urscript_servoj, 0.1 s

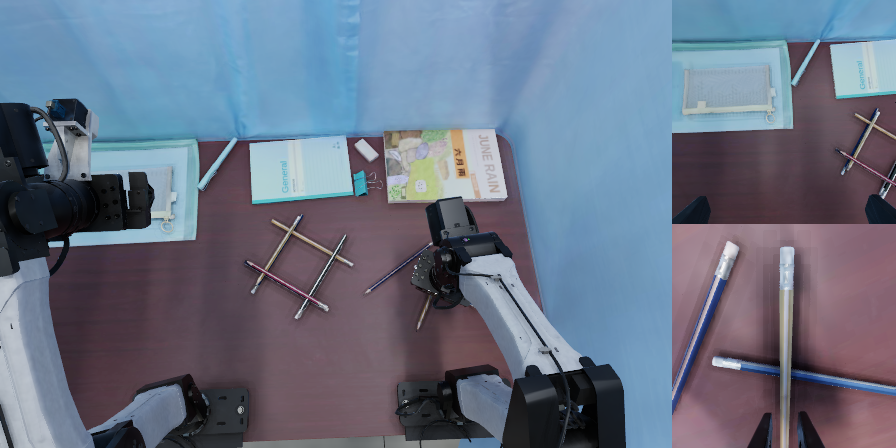R joints 7 75 40 -51 2 32, 201 -214 38, 6 -3 -100, -44 -90 0, 18. L joints 12 76 99 -84 7 10, 273 267 313, 50 -1 -87, -1 -100 1, 95. Camera 15 -13 867, 35 -2 -93, -4 -100 1
servoj([0.1152, 1.3088, 0.6947, -0.8970, 0.0384, 0.5630]) # right
rq_move(207) # right
servoj([0.2133, 1.3200, 1.7192, -1.4624, 0.1254, 0.1791]) # left
rq_move(0) # left

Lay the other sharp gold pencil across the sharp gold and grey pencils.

servoj([0.1160, 1.3254, 0.6554, -0.8404, 0.0389, 0.5690]) # right
rq_move(206) # right
